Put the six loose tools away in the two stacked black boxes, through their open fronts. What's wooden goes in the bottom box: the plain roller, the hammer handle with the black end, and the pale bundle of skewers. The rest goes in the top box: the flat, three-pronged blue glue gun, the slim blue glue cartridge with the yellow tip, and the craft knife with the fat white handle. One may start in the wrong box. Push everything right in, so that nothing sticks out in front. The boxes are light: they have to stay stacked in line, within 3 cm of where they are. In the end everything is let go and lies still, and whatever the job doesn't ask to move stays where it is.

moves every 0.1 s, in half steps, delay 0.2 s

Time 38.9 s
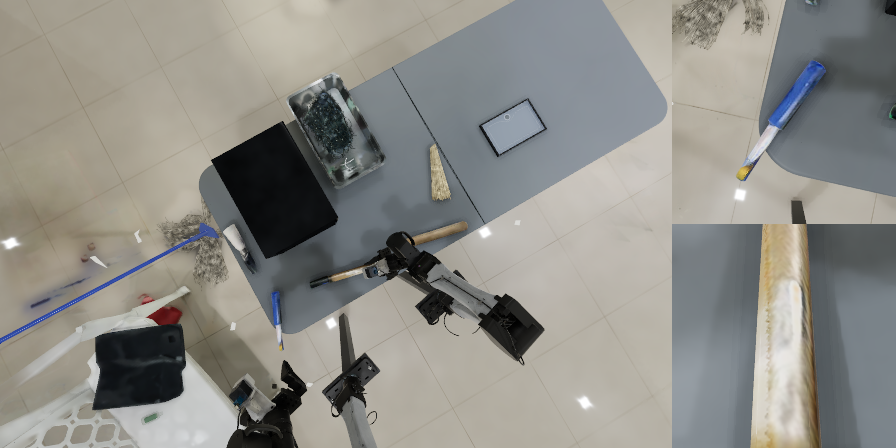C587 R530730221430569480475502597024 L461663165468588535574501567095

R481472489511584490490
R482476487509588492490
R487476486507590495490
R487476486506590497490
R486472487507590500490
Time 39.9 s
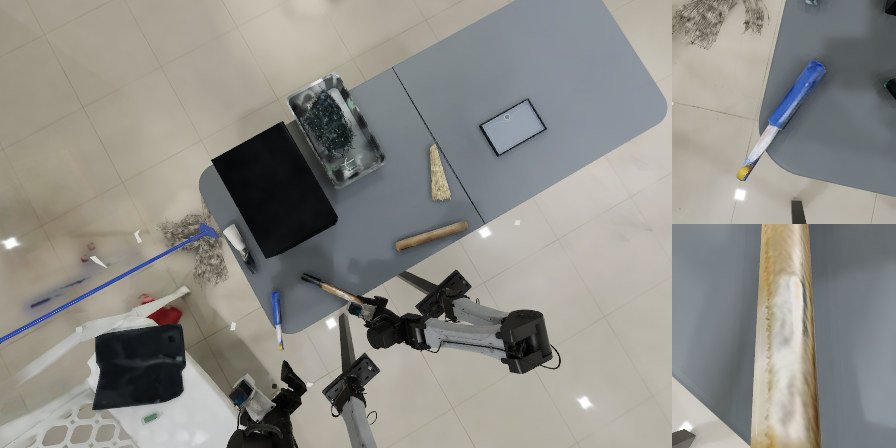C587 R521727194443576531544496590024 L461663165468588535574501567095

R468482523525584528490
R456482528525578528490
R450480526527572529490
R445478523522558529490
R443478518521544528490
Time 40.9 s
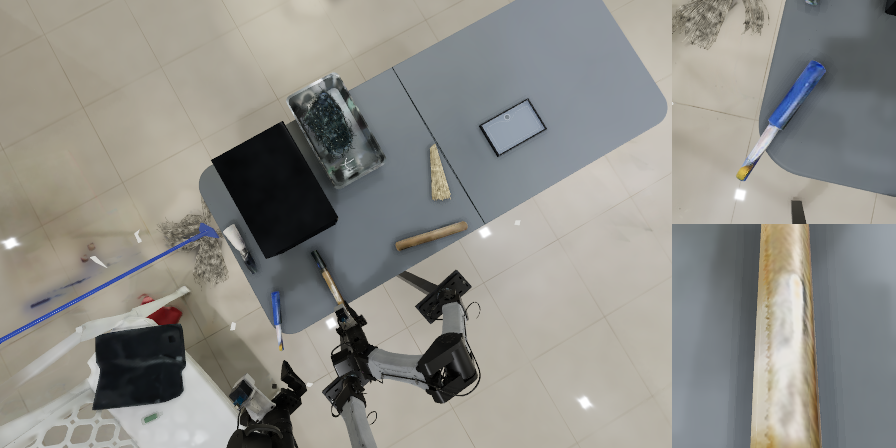C587 R508735191466567567588497548024 L461663165468588535574501567095

R483456520518504513490
R484460519516504512490
R488468516516502509490
R495476513512502507490
R497482510509500505490
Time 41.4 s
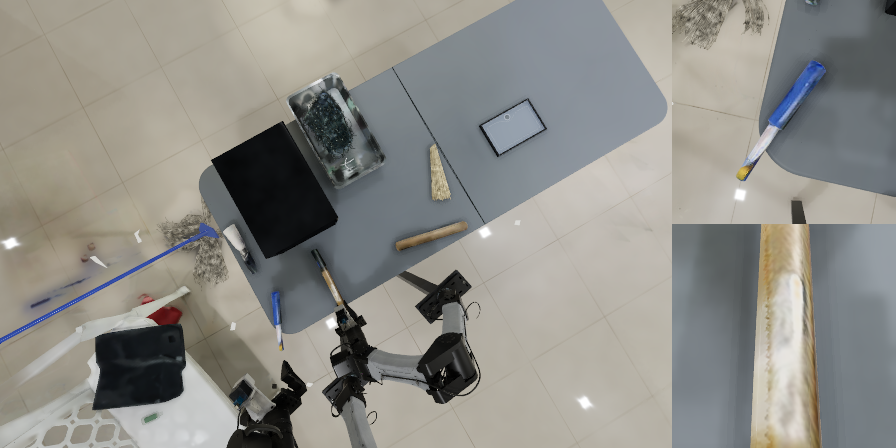C587 R507732192466563570589497546024 L461663165468588535574501567095

R497488505
R497494501
R498496499
hold
hold
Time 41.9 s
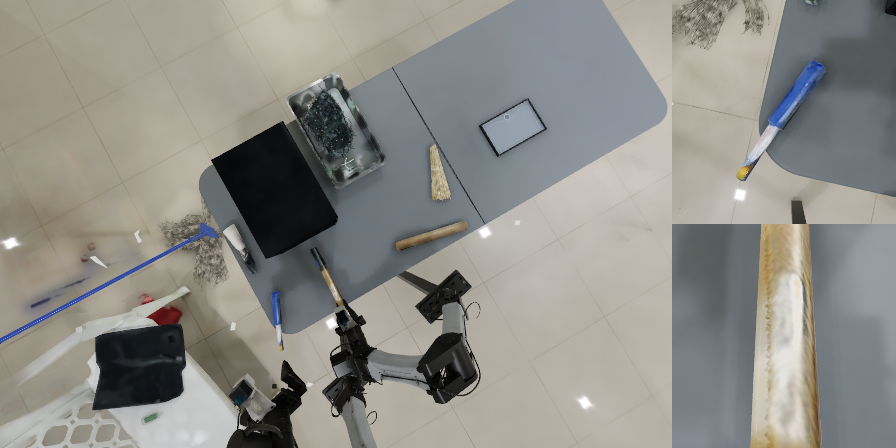C587 R507730194465559573589497545024 L461663165468588535574501567095

hold
R475498511495496504490
R454498524493492508490
R440500555493492505490
R439504580494494499490
R439508592493494496490
R438512591492492493490
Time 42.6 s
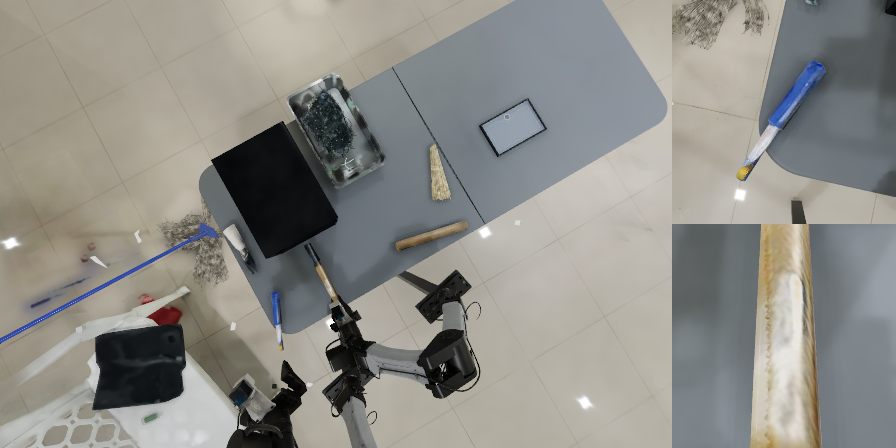C587 R501728200463558573589500546024 L461663165468588535574501567095

R433514584490488494490
R428516581490488494490
R417518579489486498490
R414526580489486498490
R420540578490488501490
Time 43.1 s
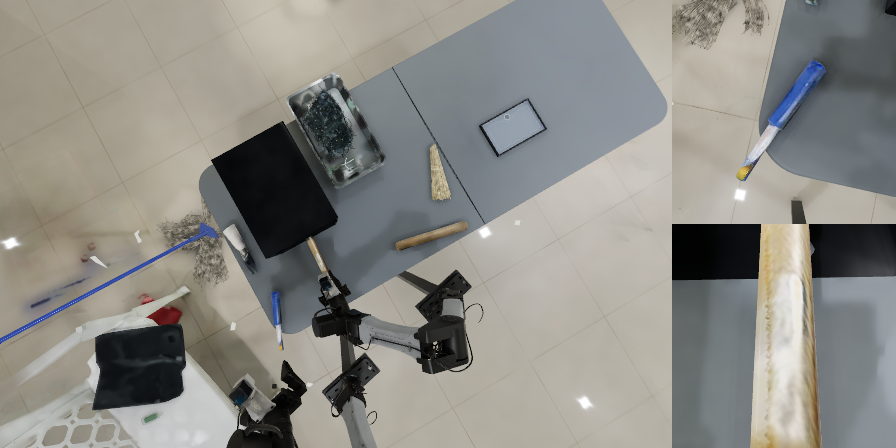C587 R493726222467559573590497543024 L461663165468588535574501567095

R423546576492490502490
R437556556492490502490
R447562539492490502490
R460560516492490502490
R466558506491492504490
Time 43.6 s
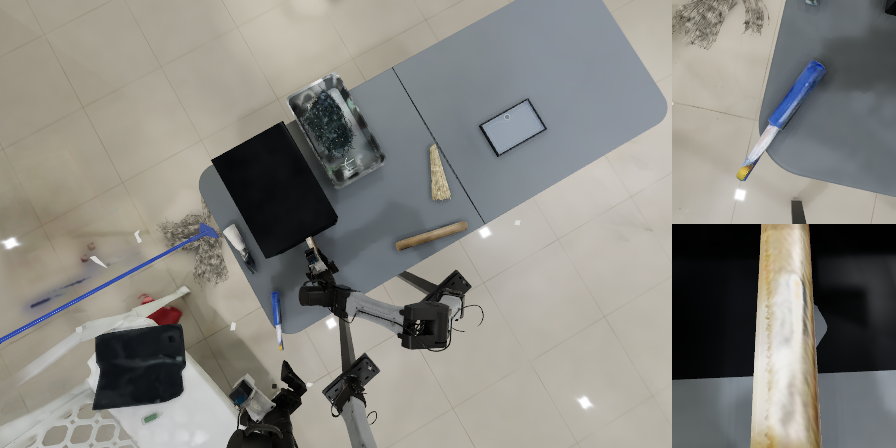C587 R484731240469560573590495542024 L461663165468588535574501567095

R469542498490492506490
R469530498491492508490
R470520496492494509490
R470518496492494509490
R471520495492494509524
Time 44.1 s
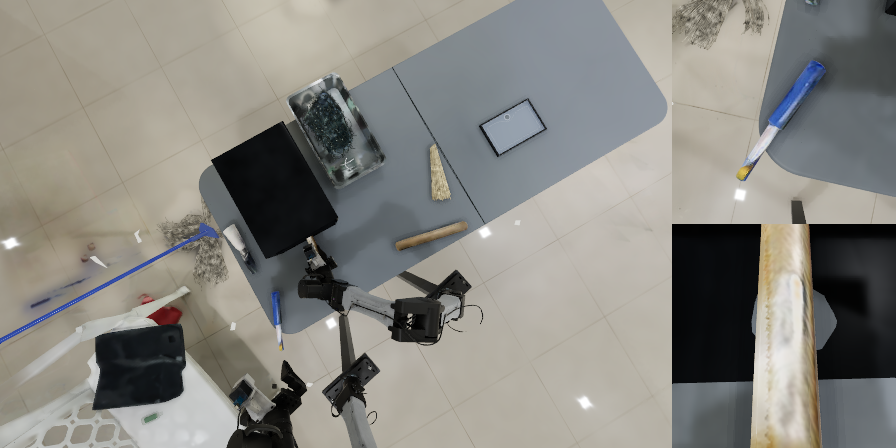C587 R483737242470562573590493543024 L461663165468588535574501567095

R473520496491494508524
R477520496492494507521
R490522494493494500500
R500524493495496497500
R504518493496498495500
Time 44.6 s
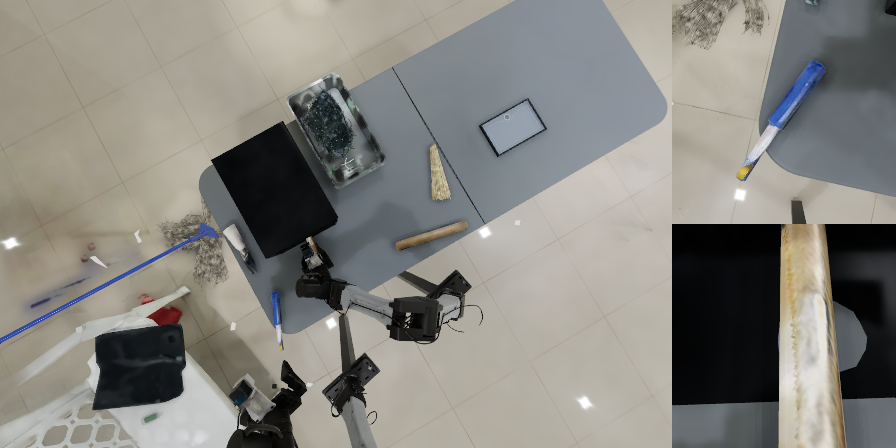C587 R479737242465561571589499545047 L461663165468588535574501567095

R496488500512502512514
R488466505527506525514
R497464498537508531508
R510464487546508529500
R519478476545506522500
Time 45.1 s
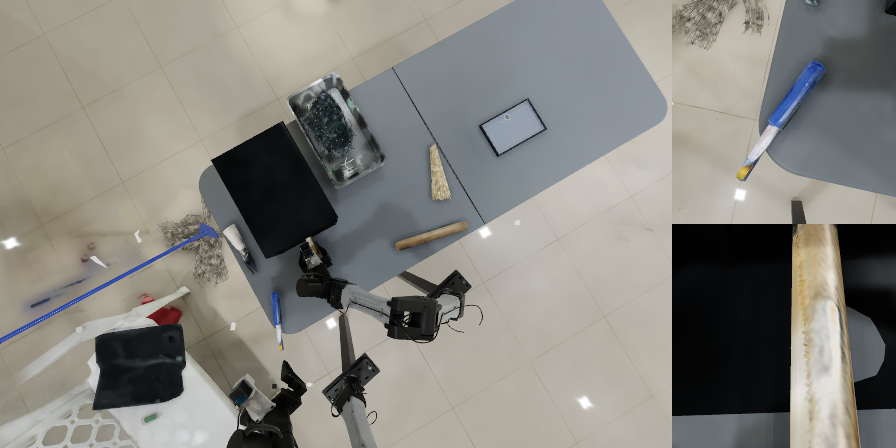C587 R477736243462556573589503545060 L461663165468588535574501567095

R523486472542506515500
R525498480533506507487
R527504486525504501487
R521498491516504500492
R516494496512504500500
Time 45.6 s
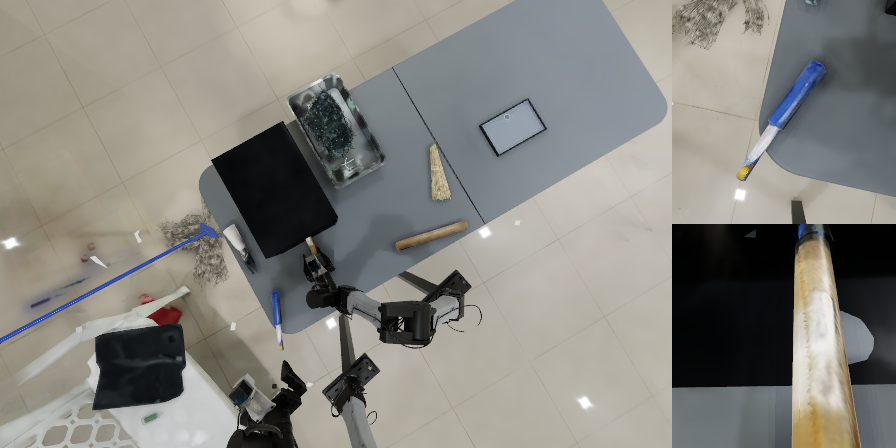C587 R480737238456535583589500546048 L461663165468588535574501567095

R516498496508504498500
R516500496506504497500
R516502496506506497500
R516502496505506496500
R515502495504504498500
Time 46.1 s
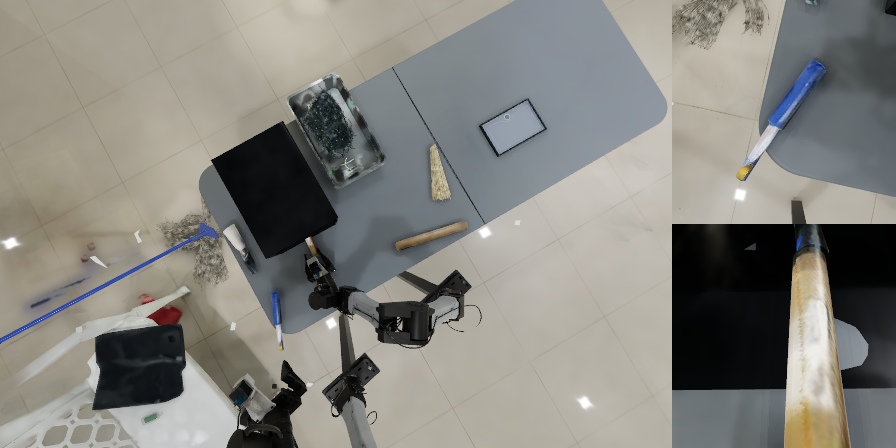C587 R480736238456532584589500547048 L461663165468588535574501567095

R511502497
R507502500
R504504500
R503504499
R503504499
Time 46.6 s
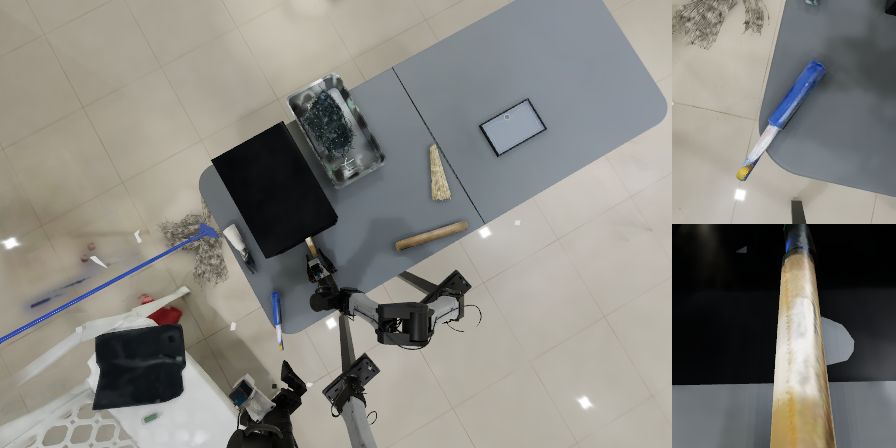C587 R481736238458530585589499545048 L461663165468588535574501567095

R503504499
R503504499
R503504499
R503504499
hold
R503504499
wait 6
R503502499499500497460
R500502500501500498460
R500502500501498498471
R500502500501498498477
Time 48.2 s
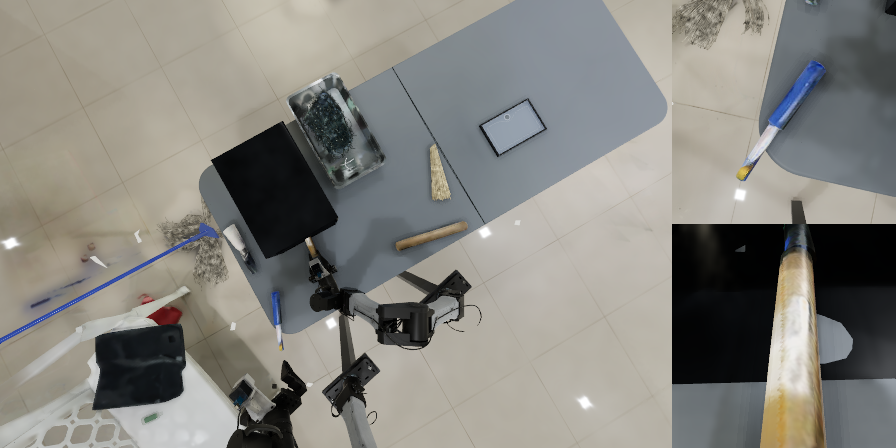C587 R482736238458531585590499544027 L461663165468588535574501567095

R500502500501498498477
R500502500501498498477
R497486501504498498490
R496470502507498500490
R491460508508498502490
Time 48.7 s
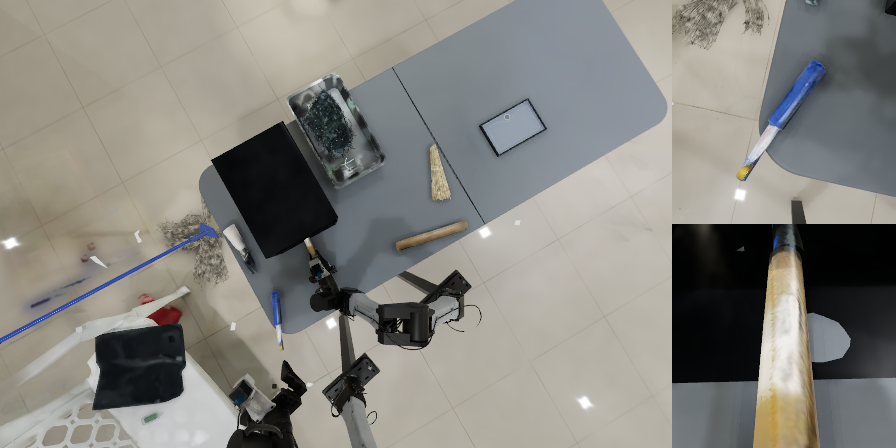C587 R482736238458530586590498545024 L461663165468588535574501567095

R481452517507498508490
R471454534505500512490
R460458549504500516490
R453462565503502518490
R449466576503504523490
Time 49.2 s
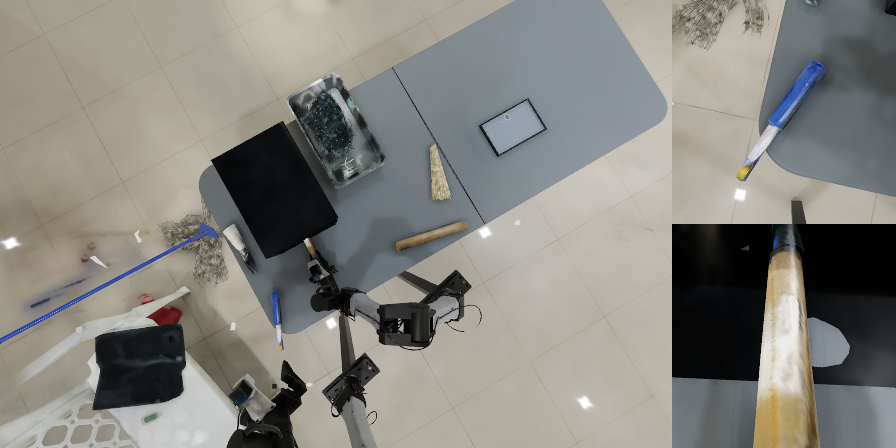C587 R482736239457531585587490548024 L461663165468588535574501567095

R445472574504504525490
R446476568504504525490
R453480561505504524490
R461484556503504523490
R470486540502504520490
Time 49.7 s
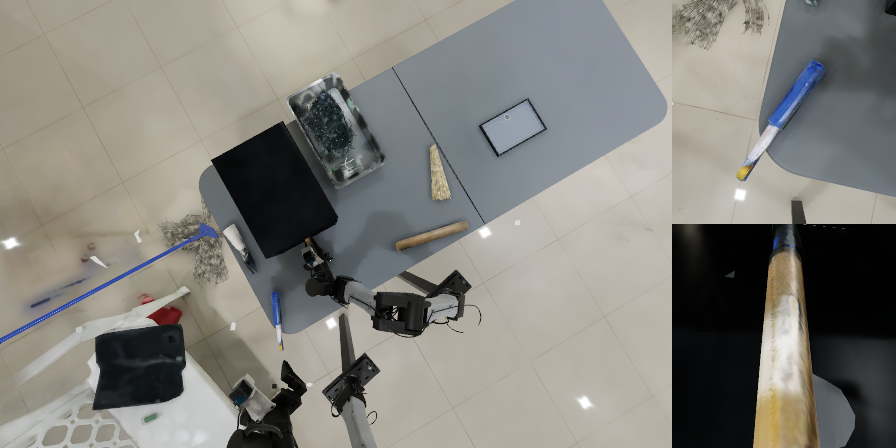C587 R477735250459529587589490545024 L461663165468588535574501567095

R477486528501502519490
R482488519502502517490
R484488516502502517490
R484488516502502517490
R484488516500502516490
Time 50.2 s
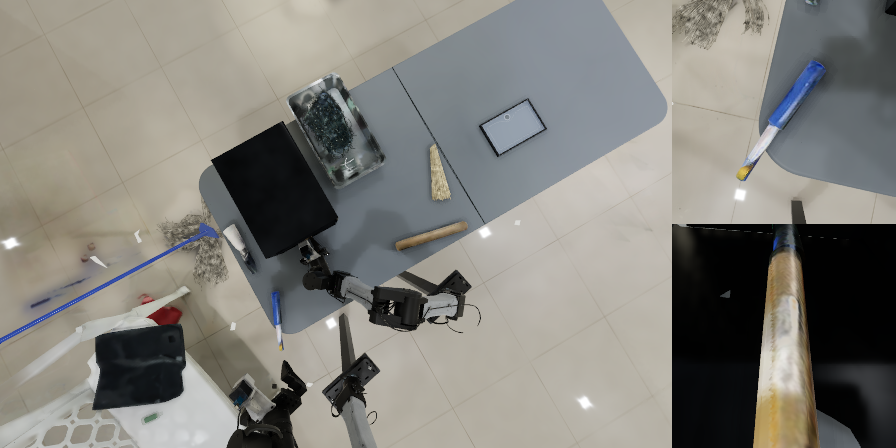C587 R474735254460528587589491544024 L461663165468588535574501567095

R486488513500502516490
R491488508500502512490
R492488507500502512490
R493488505499500509490
R495488504499500509490
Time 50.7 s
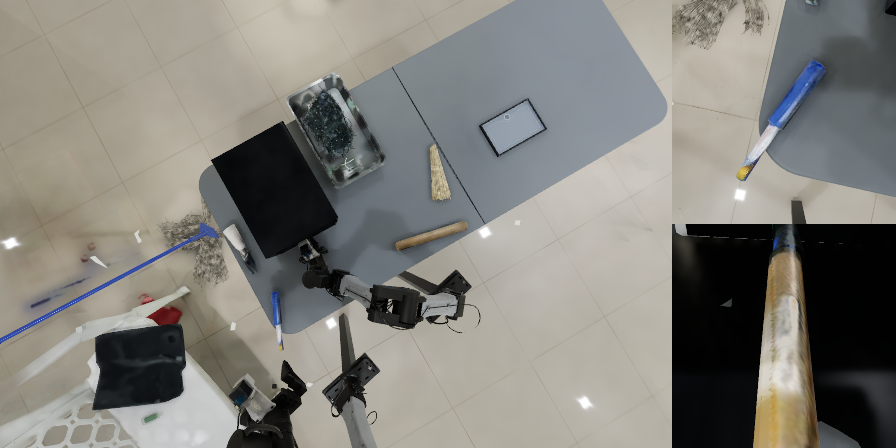C587 R473735256459526587590494544024 L461663165468588535574501567095

R496490502500500507490
R497490501
R497490501
R497490501
R497490501
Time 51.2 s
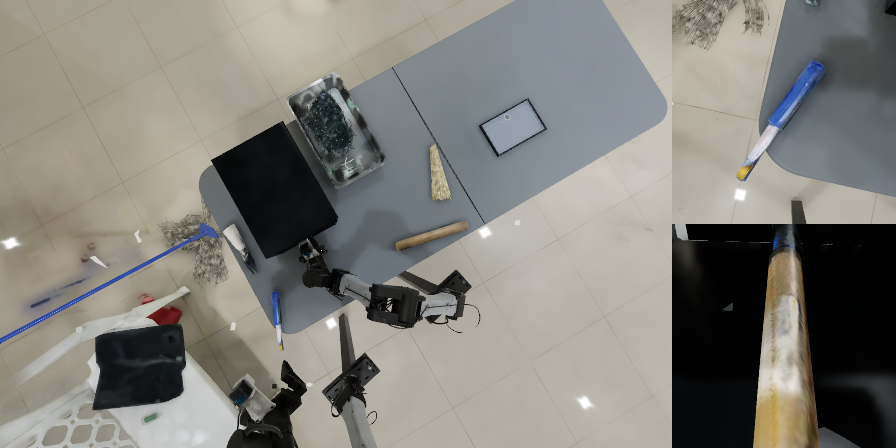C587 R473735256458525587590496544024 L461663165468588535574501567095

R497490501
R497490501
R497490501
R498490499
R498492499
R498494499
R500494500
R500494500
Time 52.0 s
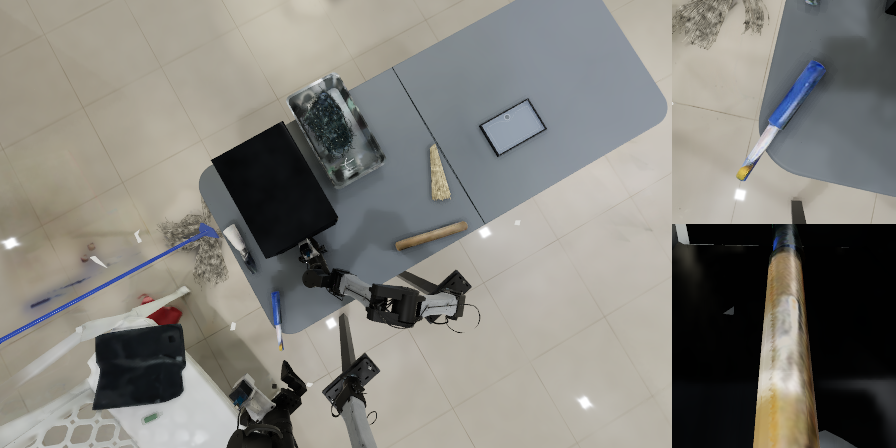C587 R472735256458525587590497544024 L461663165468588535574501567095

R500496500
R500496500
R500496500500500500514
R500496500500500500510
R500496500500500500508
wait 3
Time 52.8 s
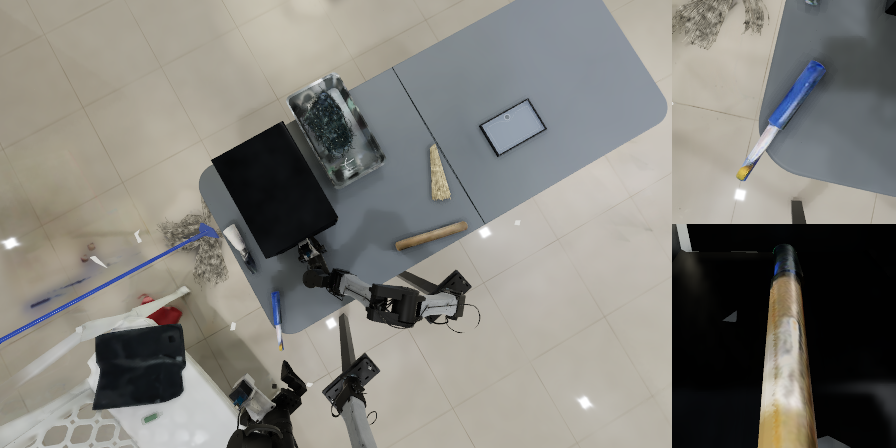C587 R472734256458524587590499544034 L461663165468588535574501567095

R518498485500504496500
R533494468500508496500
R541490441499504495500
R540482415496498495500
R549486415489486491500
R564496433481478489500
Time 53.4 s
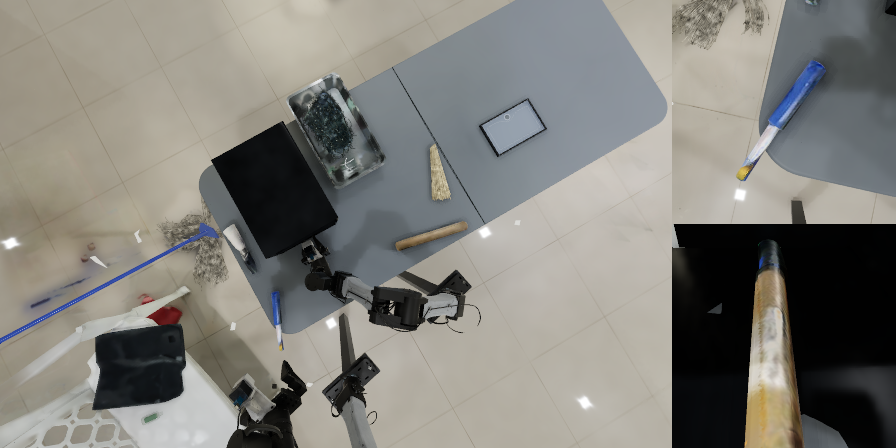C587 R476733253460524588591498542034 L461663165468588535574501567095

R604504473472474481540
R628510498466472475540
R648510524462474473540
R653508536462476473522
R654512534466480475514
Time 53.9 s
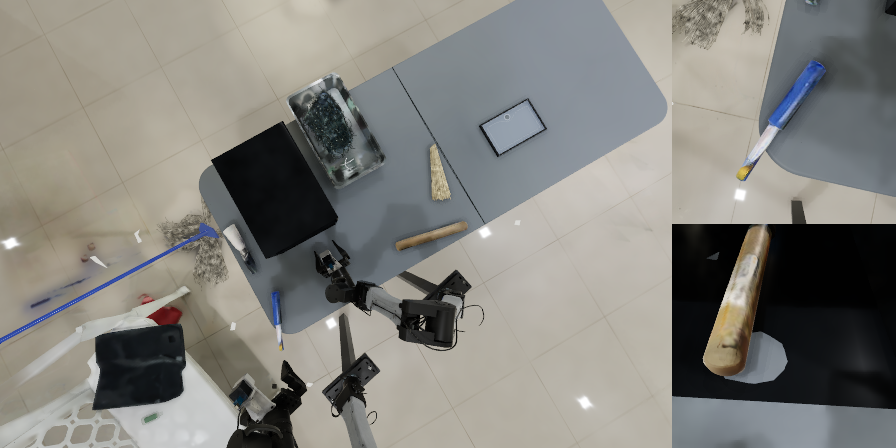C587 R495729245453538580585496552077 L461663165468588535574501567095

R653518527470482476500
R652520521475490479500
R652520521479496481500
R653518520483504485500
R653518520486508487500
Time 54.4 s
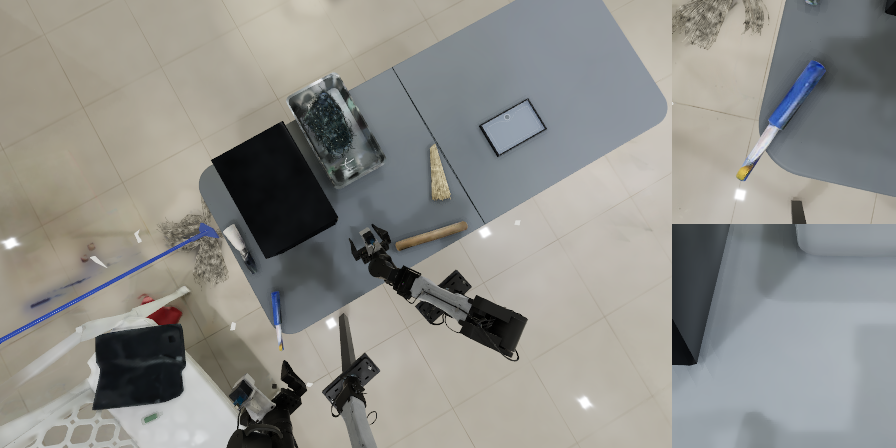C587 R528724257457554573586500551094 L461663165468588535574501567095

R647522514488510488500
R640524510489508491500
R634522513489506491500
R631518518490504494500
R630516527490504494500
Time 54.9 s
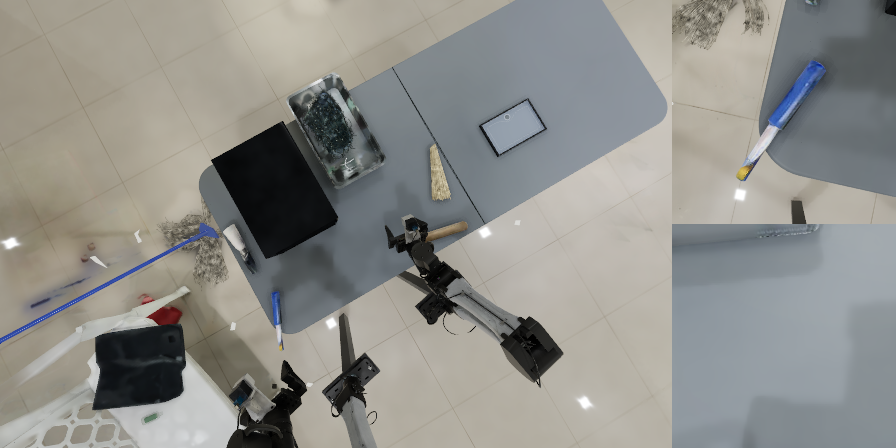C587 R561722266470556578594501535094 L461663165468588535574501567095

R628516531490504494500
R625518531487506495500
R620512537489508496500
R588504535490504497500
R562502529494498499500
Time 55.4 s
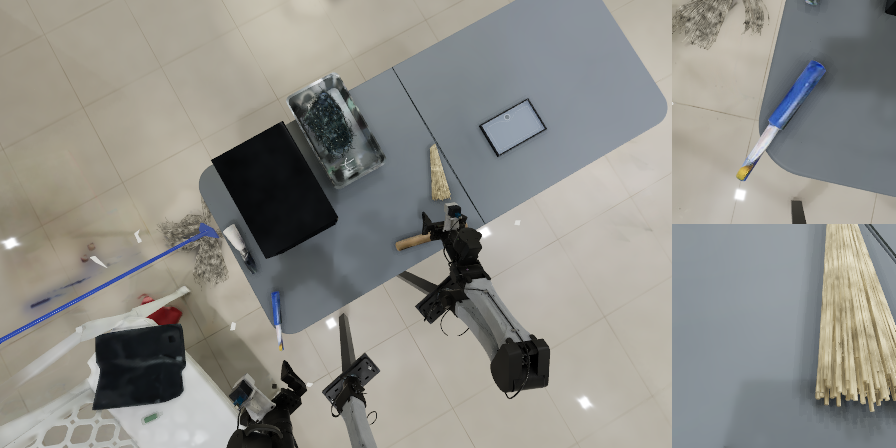C587 R598721277491559580599500511094 L461663165468588535574501567095

R521506512496490500500
R496510502495488501500
R483510497495486501500
R483508497495488501500
R485508498496490502500
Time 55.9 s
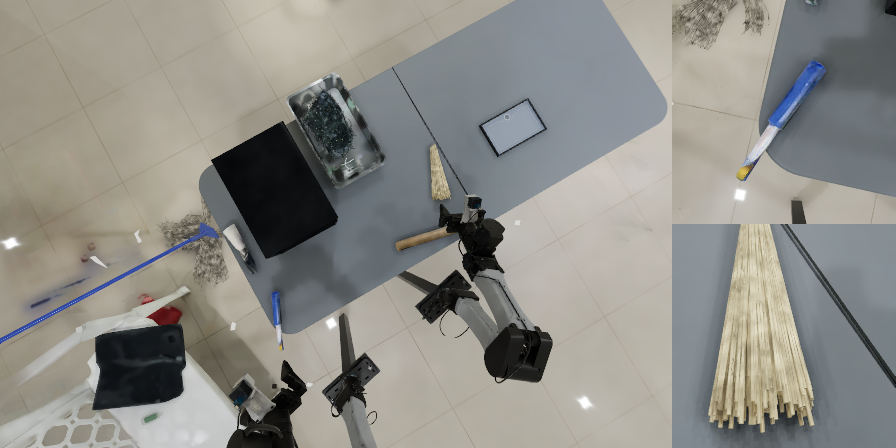C587 R608721281495560580600499507094 L461663165468588535574501567095

R485508498497490501500
R488506497497492501500
R491504499497494501500
R496502500
hold
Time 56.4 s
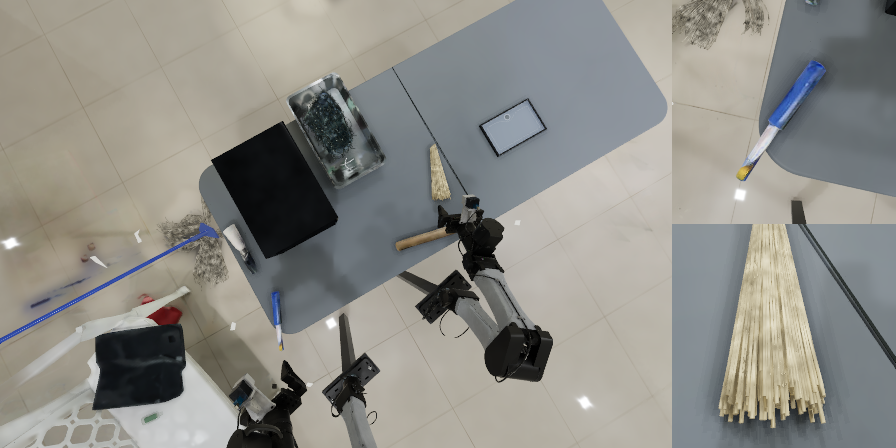C587 R606722280492561579599499510094 L461663165468588535574501567095

hold
hold
hold
R501486533517500498500
R501470566532500498500
R497490589533498499500
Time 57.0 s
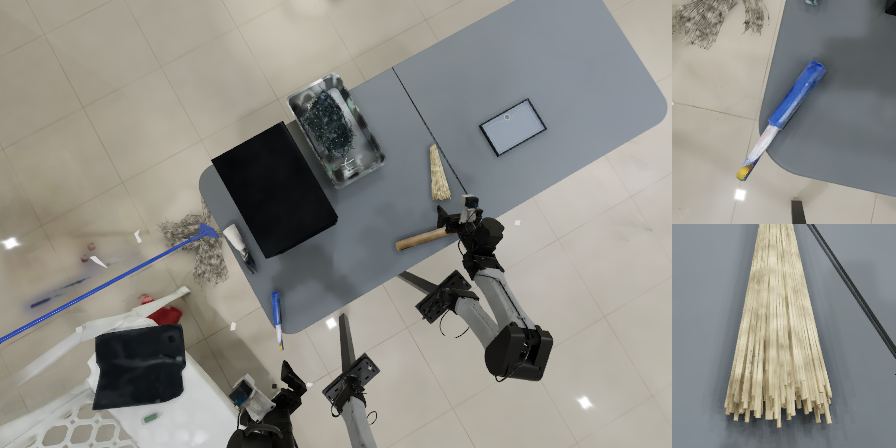C587 R606722280491561578599500512094 L461663165468588535574501567095

R492506597532496500500
R488526592525496501500
R486536580520496502500
R488526565517498503500
R490520552515500502500
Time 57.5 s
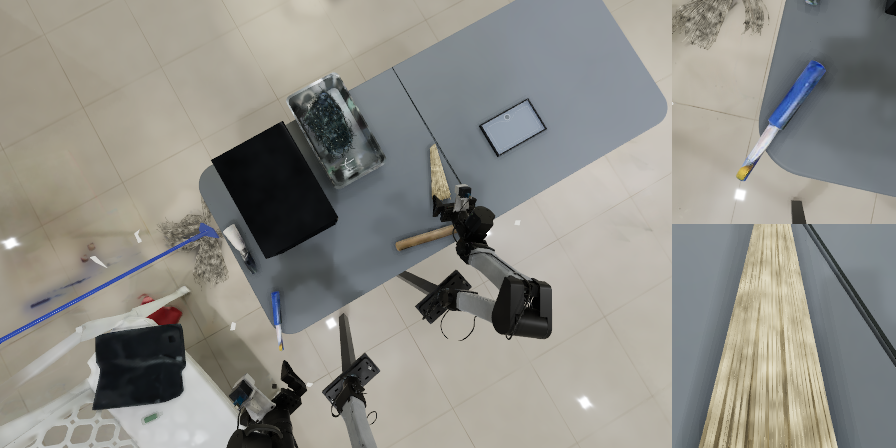C587 R605732292489558581599499514094 L461663165468588535574501567095

R491514536512500503500
R490516524508500502500
R494514510
R496514500
R496514491496502502460
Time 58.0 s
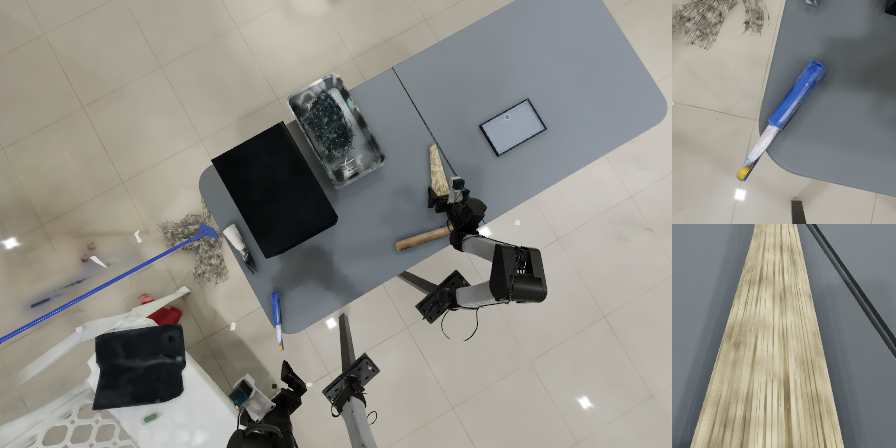C587 R604738301488553584599499515094 L461663165468588535574501567095

R496514491496502502460
R496514491496502502460
R497518489495502501460
R497516489495502501460
R498518487495502501460
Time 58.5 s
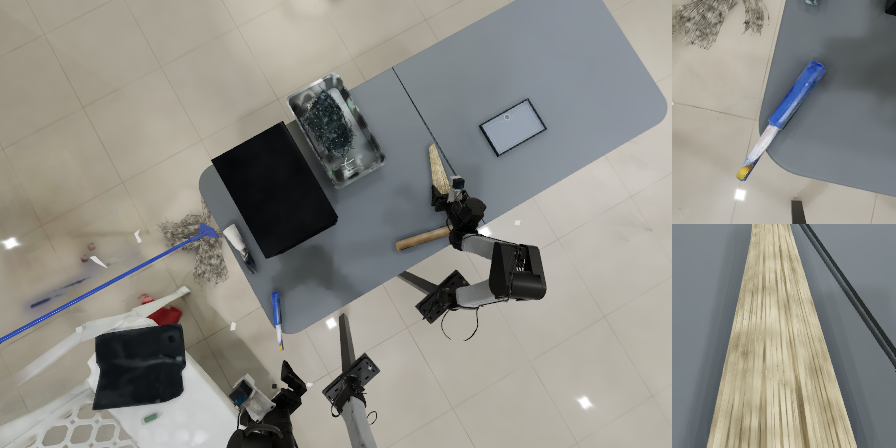C587 R604737302488552584599499515065 L461663165468588535574501567095

R498512464481504501490
R497506442469508501490
R475488411465510500490
R457472391467510497490
R436464379475508492460
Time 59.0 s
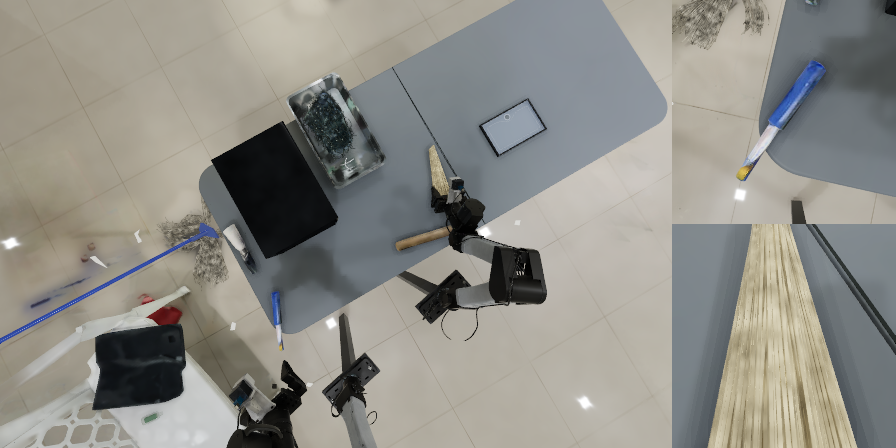C587 R602737299489556582599499514063 L461663165468588535574501567095

R428460377481508489460
R428462382486510487460
R430462385491512488490
R432462391497510489490
R431460395502508492490
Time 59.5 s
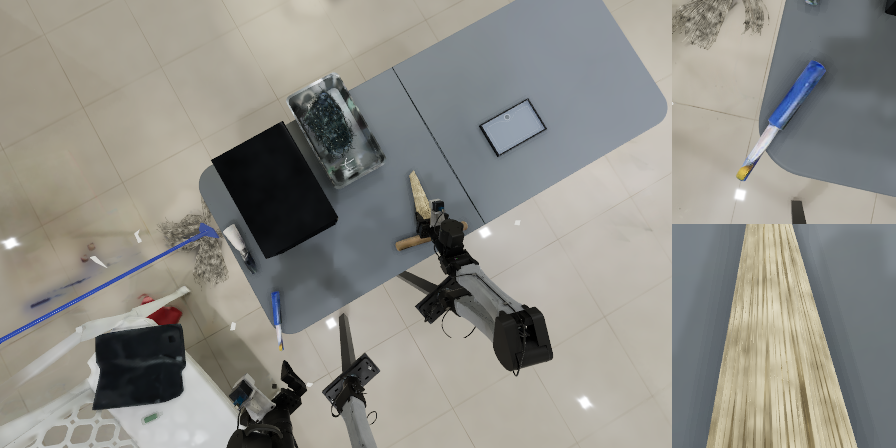C587 R583731273488570571598498519061 L461663165468588535574501567095

R430458397504504498490
R427456399504502500490
R414446406508498509490
R398436408511492518490
R391440413515492522490
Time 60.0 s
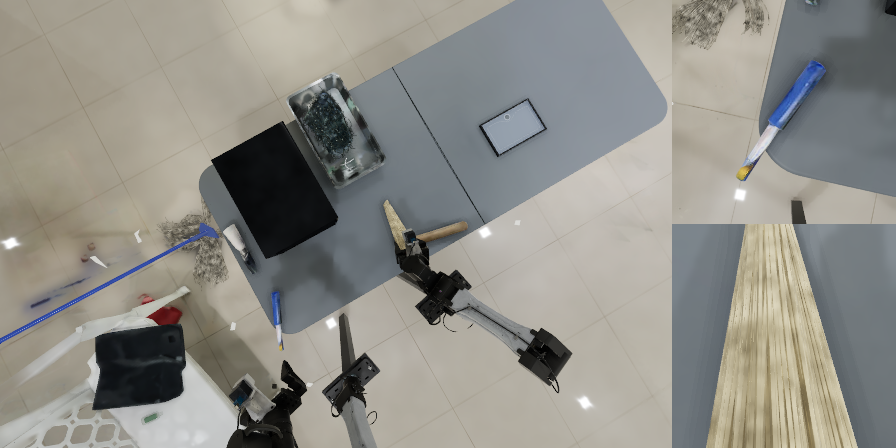C587 R562729247482575564594493534061 L461663165468588535574501567095

R382448417518494524490
R383458430522502526490
R384460441525506528490
R381460454528512532490
R371458455530512536490
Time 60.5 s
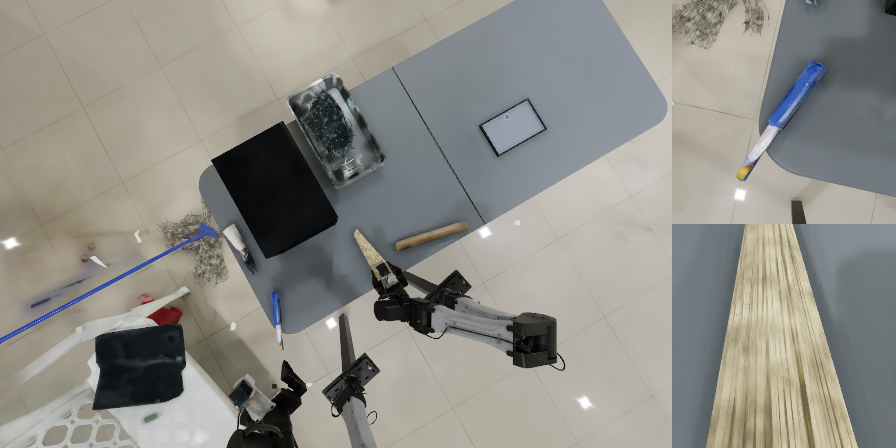C587 R541729223470573561586493550061 L461663165468588535574501567095

R365464454531512534490
R367470450529510533490
R388472462527510529490
R408470474523510527490
R442460496519510523490
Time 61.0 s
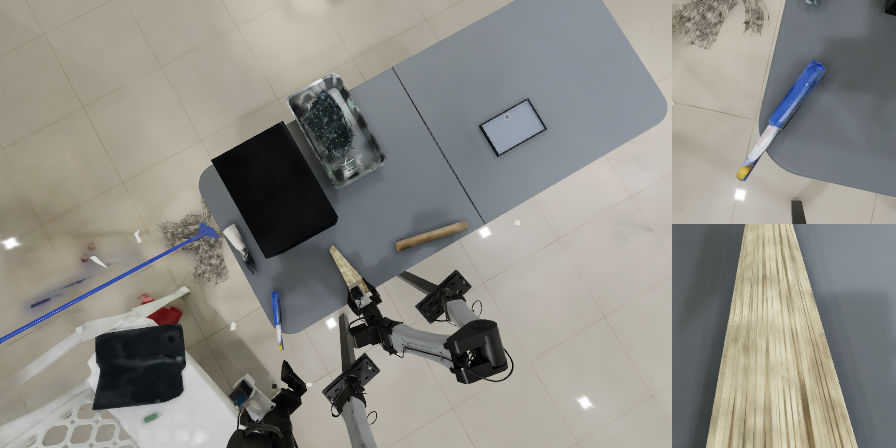C587 R518734209465564568585492551061 L461663165468588535574501567095

R464452509516510521490
R479450516515508518490
R482450515514506515490
R482452515513506514490
R483452513513504514490
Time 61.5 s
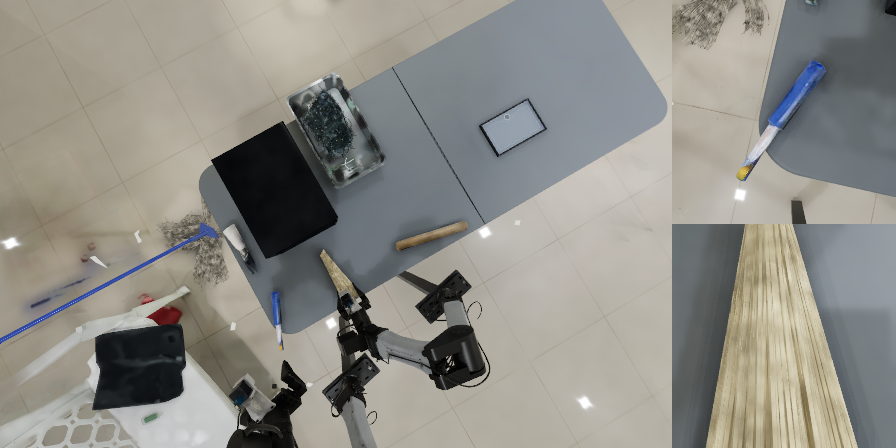C587 R511735205463560571587495549061 L461663165468588535574501567095

R484456512511504513490
R487464511508504509490
R489470507507502508490
R493478505503502506490
R500490504
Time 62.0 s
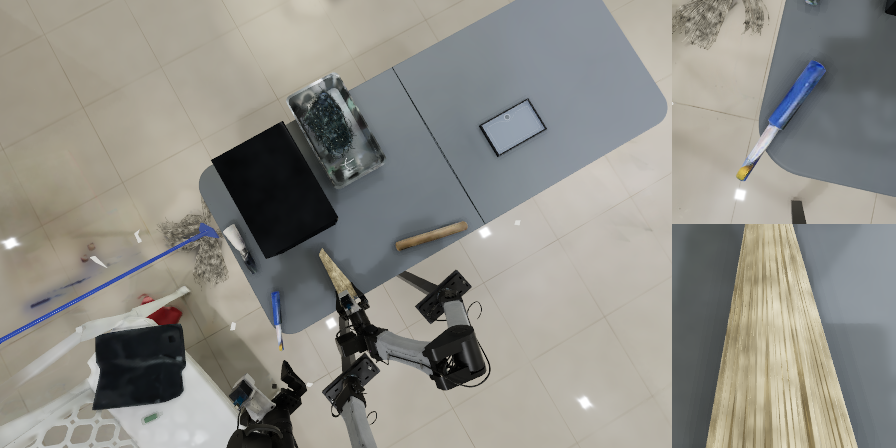C587 R510732206462555574588496548061 L461663165468588535574501567095

hold
R503504499
R503504499
R503504499
R503504499
R503504499
R503504499
R503504499
R503504499
R503504499
R503504499
R503504499
R503504499
hold
R482502515497496501490
R462500529495492504490
R451500564494494503490
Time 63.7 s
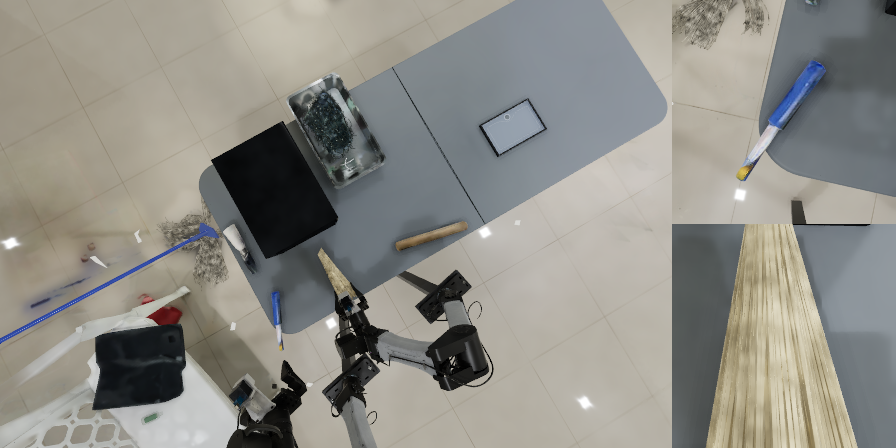C587 R509729207461553575588498547061 L461663165468588535574501567095

R448500590494496503490
R448498602495498501490
R448500602496496500490
R444502597496494500490
R432504597496494502490
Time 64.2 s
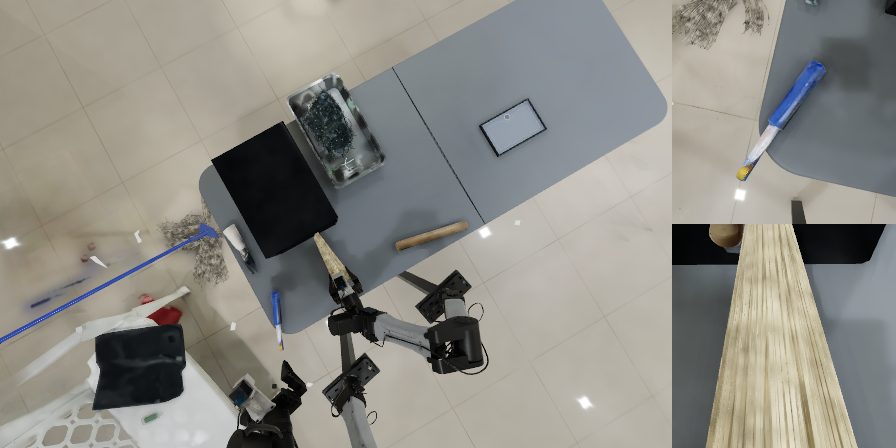C587 R504729223464555575590498544061 L461663165468588535574501567095

R427512594497496505490
R430518593498496508490
R440530571499494506490
R450538554499494506490
R459540531499494506490
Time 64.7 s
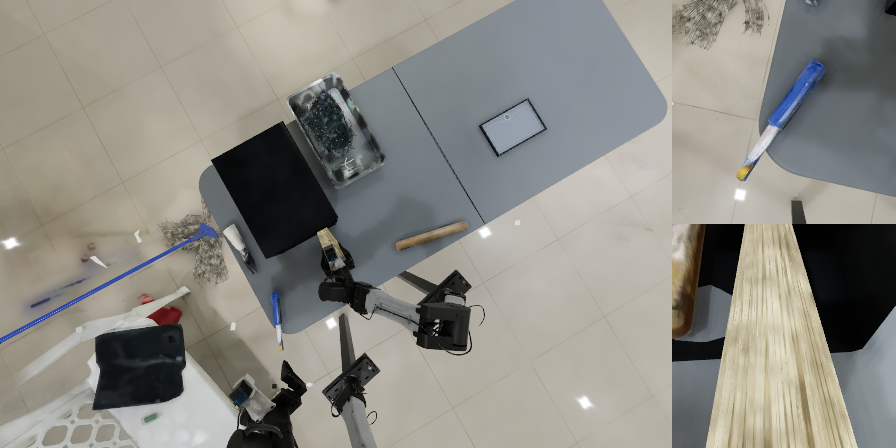C587 R498731244469557576591496540061 L461663165468588535574501567095

R464538518499494506490
R466522510499494509490
R468510507499494509490
R474510505498496508490
R475510504498496508490
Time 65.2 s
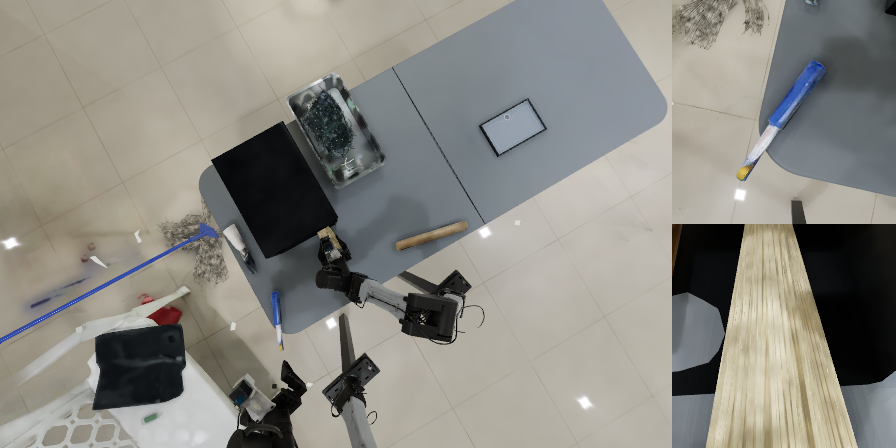C587 R496736250470557576591494541061 L461663165468588535574501567095

R475510504498496508527
R475510504498496508527
R480512502496496507524
R489514498
R498510496
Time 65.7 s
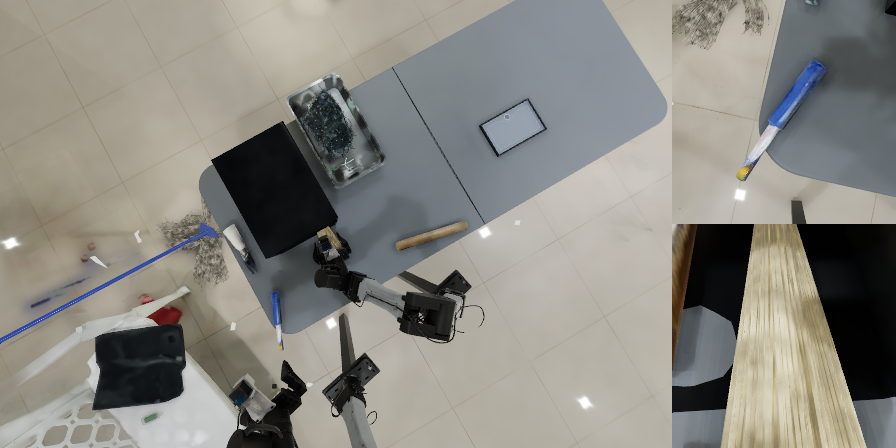C587 R493736251467556576591497541086 L461663165468588535574501567095

R499506497
R505488491509504508500
R509472484520508517500
R525470461529510522500
R538470439534508522500
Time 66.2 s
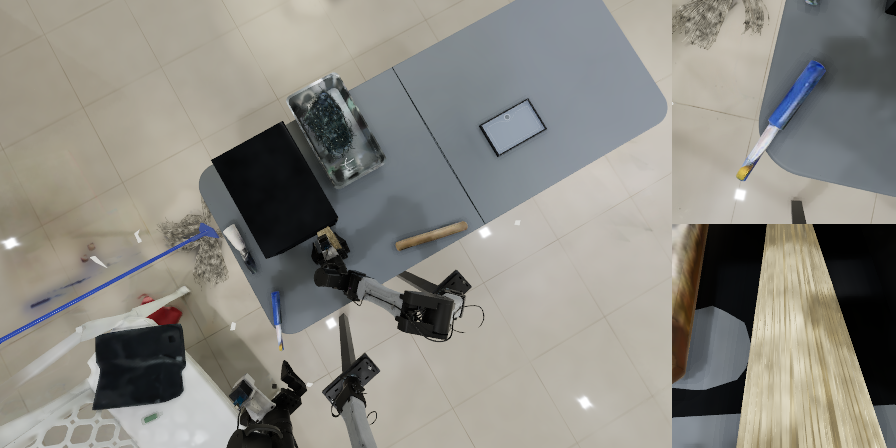C587 R492737251465555576591500542087 L461663165468588535574501567095

R544472424535504520500
R543466426535504520500
R541478441528502512500
R541490454521500503500
R532494477515502502500
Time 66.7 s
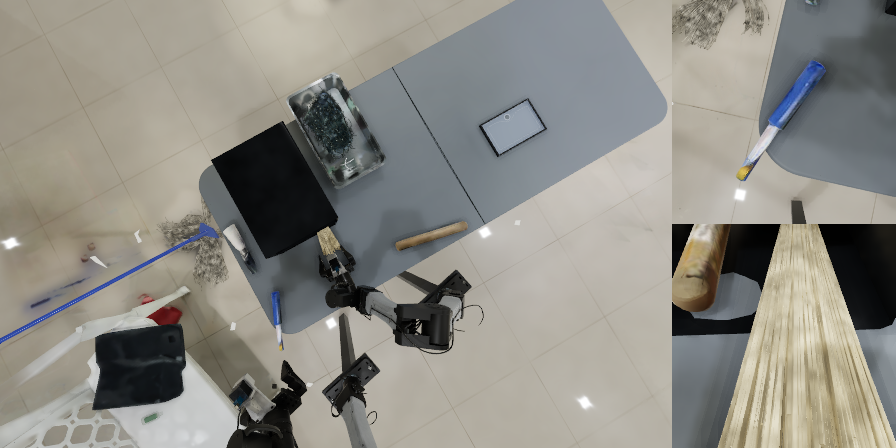C587 R498737237459539583590500544087 L461663165468588535574501567095

R526498492510504499500
R519496499507506500460
R519498499505506499460
R519500499506504497460
R517502498505504496478
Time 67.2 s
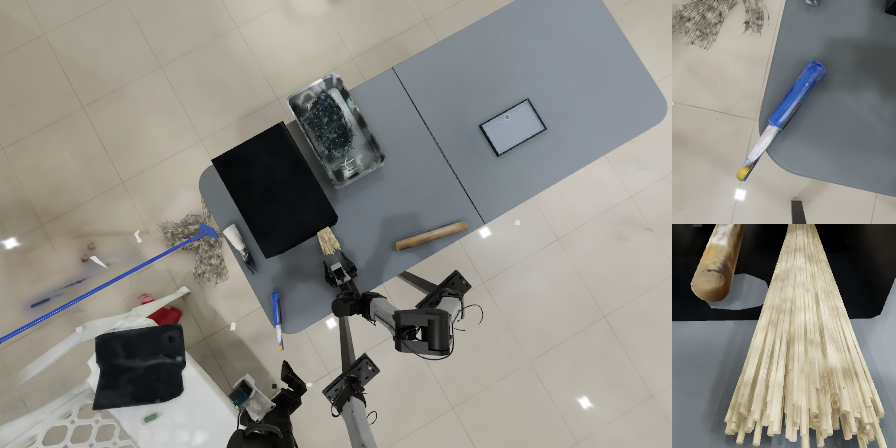C587 R500736233457533584589500545058 L461663165468588535574501567095

R515502497505504496487
R511502497
R508504498
R506504501
R504504500
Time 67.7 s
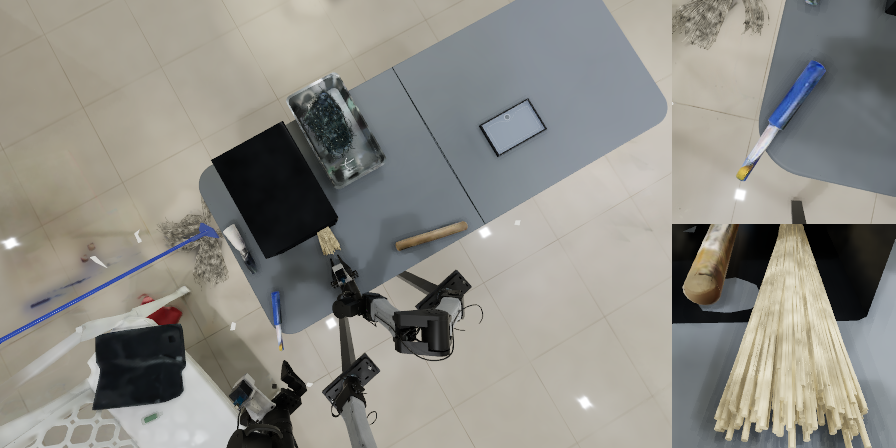C587 R501735233459531586590498544027 L461663165468588535574501567095

R502504501
hold
hold
hold
hold
hold
